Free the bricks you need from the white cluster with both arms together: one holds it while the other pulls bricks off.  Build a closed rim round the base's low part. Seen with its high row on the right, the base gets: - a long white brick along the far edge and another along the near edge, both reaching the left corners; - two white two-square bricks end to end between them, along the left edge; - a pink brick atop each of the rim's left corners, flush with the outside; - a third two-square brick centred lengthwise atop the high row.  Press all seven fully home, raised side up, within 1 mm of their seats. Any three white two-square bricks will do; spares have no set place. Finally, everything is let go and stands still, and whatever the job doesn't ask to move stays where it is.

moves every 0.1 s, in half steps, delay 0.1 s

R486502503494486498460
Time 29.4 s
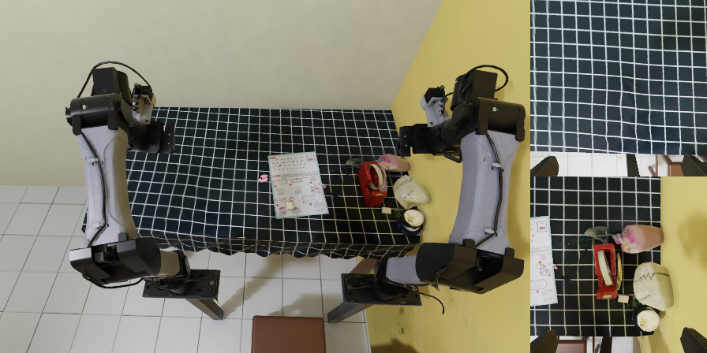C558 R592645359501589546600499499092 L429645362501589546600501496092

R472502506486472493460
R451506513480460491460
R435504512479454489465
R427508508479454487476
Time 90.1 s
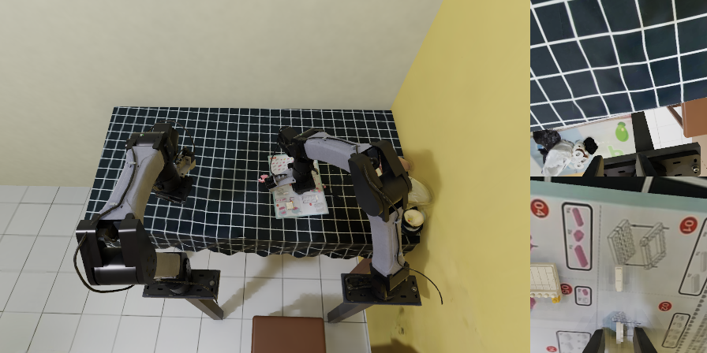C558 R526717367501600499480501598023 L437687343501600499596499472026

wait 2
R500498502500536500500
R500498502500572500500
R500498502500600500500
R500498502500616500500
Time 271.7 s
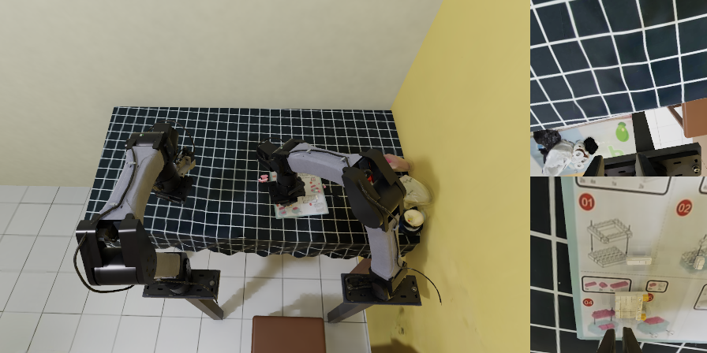C558 R514713352502600495598499519007 L437687343500600499596499472025

R493452512508500504500
R491452512508500506500
R491452512508500506500
R491452512508500506500
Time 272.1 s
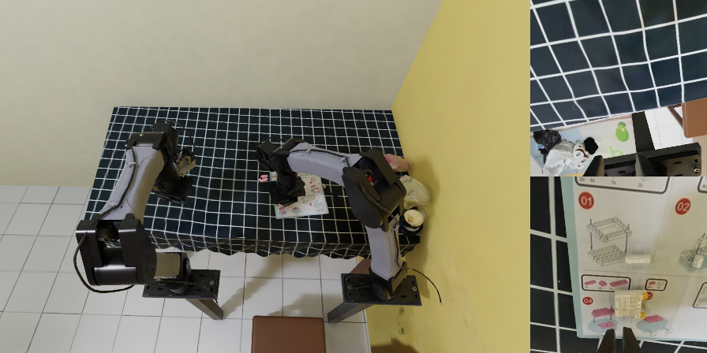C558 R514713352502600495598499520007 L437687343500600499596499472025

R491452512510500507500
R491452512510500507500
R491452512508500506500
R491452512508500506500
R491452512508500506500
R493452512510500507500
R491452512510500507500
R491452512510500507500
R491452512508500506500
R491452512508500506500
R491452512508500506500
R491452512510500507500
R491452512510500507500
R493456510508500504500
R496462508508500504500
R494464508506500504500
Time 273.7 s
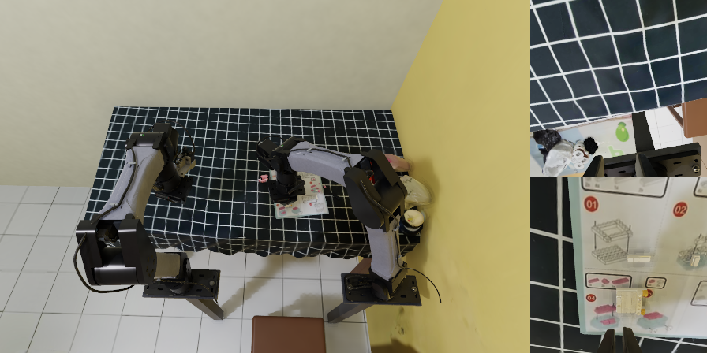C558 R514711353502600495598499520007 L437687343500600499596499472025

R496466506506500504500
R496466506506500504500
R500462508504516506519
R504458508502532508519
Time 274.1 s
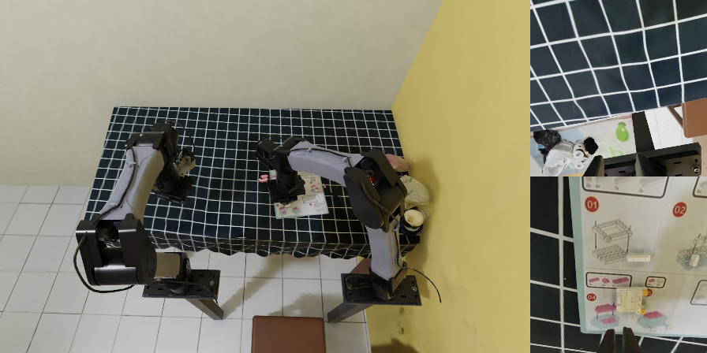C558 R514711353502600495598499519012 L437687343500600499596499472025

R511458511500546508509
R515456511497556510500
R523458515497562510500
R527460514495564510500
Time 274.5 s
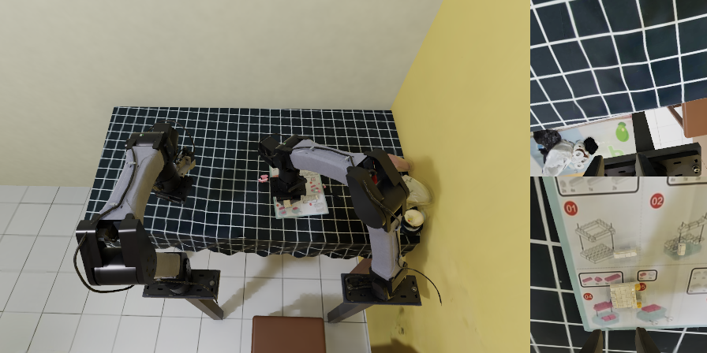C558 R515710353499600494600501502026 L437687343500600499596499472025

R530466508496562508500
R534472502494562508500
R538478498492562506500
R538480500492562508500
